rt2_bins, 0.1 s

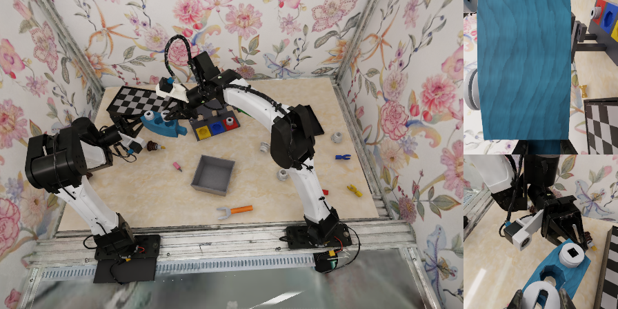R 348 154 250, -14 89 -43, 98 18 7, 30. L 402 266 171, 58 -82 -1, -1 1 -100, 24. Camera -183 -39 834, 53 0 -85, -5 -100 -3

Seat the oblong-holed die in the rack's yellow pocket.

0 136 120 135 128 124 115 255 128 128 128 128 128 128 255
